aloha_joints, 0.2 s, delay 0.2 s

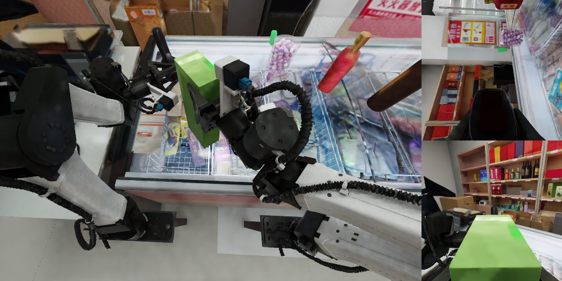R joints 51 70 28 50 16 1, 278 40 280, 81 57 14, 58 -81 -5, 57. L joints 9 107 44 58 64 92, 429 145 165, 57 -82 -4, -6 1 -100, 43. Camera 23 10 545, 42 3 -90, 4 -100 -2
[0.155, 1.874, 0.771, 1.016, 1.118, 1.601, 0.46, 0.890, 1.221, 0.488, 0.875, 0.271, 0.014, 0.61]

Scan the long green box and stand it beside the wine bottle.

[0.155, 1.874, 0.771, 1.016, 1.118, 1.600, 0.21, 0.897, 1.253, 0.450, 0.929, 0.296, -0.005, 0.49]
